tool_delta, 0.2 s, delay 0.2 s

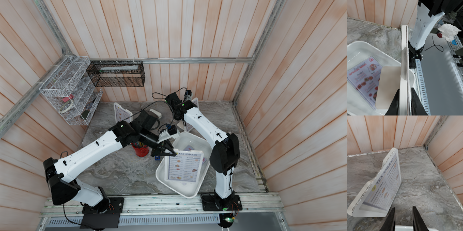R 102 633 556, 45 60 66, 89 -25 -38, 24. L -6 588 272, 81 53 -25, -7 -34 -94, 15. Camera 883, -1 77 63, 100 1 0

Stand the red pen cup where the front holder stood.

R495501508496500499499 L505481511506508509485
